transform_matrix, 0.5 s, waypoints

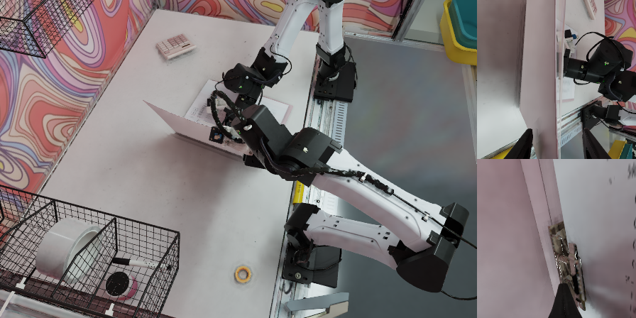R 267 46 23, 27 69 -67, -26 -61 -75, 0. L 168 148 211, 36 -66 -67, -6 -73 68, 49. Camera 101 560 810, 13 -49 -86, -97 -25 0
right matrix: 0.927 -0.259 0.271 0.267 -0.374 -0.614 0.695 0.046 -0.014 -0.745 -0.666 0.023; gripper: 0.000
left matrix: 0.933 -0.064 0.355 0.168 0.200 -0.727 -0.656 0.148 0.300 0.683 -0.666 0.211; gripper: 0.049

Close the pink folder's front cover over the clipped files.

right matrix: 0.927 -0.270 0.259 0.265 -0.374 -0.625 0.685 0.043 -0.023 -0.732 -0.681 0.019
left matrix: 0.890 -0.108 0.442 0.182 0.246 -0.704 -0.667 0.127 0.383 0.702 -0.600 0.244; gripper: 0.050
